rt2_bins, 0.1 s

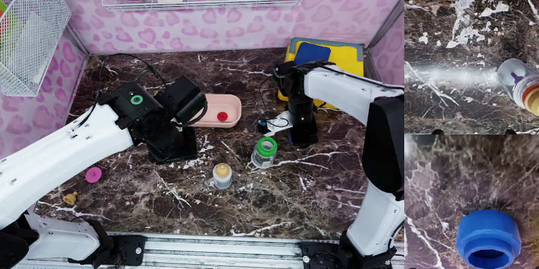R 332 -239 56, -4 -27 -96, 100 4 -5, 81. L 211 90 174, 11 -11 -99, 12 -99 12, 44. Camera -4 -8 699, 46 9 -88, 4 -100 -8

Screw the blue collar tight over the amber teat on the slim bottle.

0 128 127 124 129 129 128 30 128 128 128 128 128 128 130
